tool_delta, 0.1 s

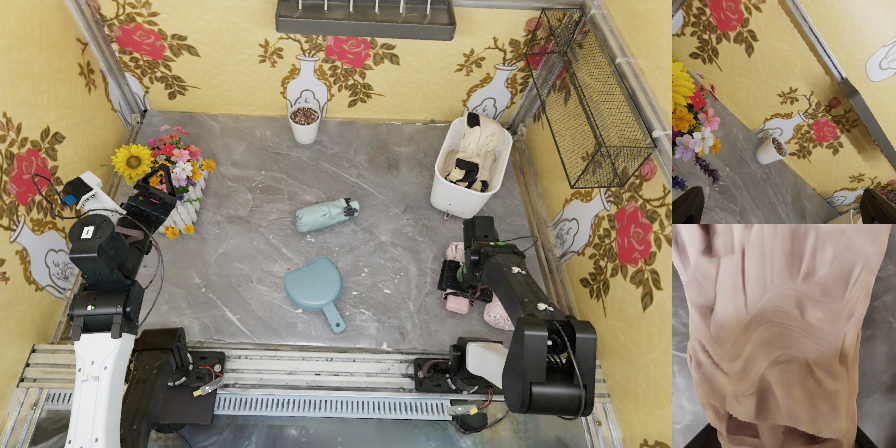R 310 890 375, 6 98 17, 96 0 -28, 66. L -312 601 446, 5 7 100, 63 -77 2, 91. Camera 927, 2 85 52, 100 -3 0

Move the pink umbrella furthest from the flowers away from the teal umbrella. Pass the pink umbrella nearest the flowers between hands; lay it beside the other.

R493503503500498500460 L491480506508497501499
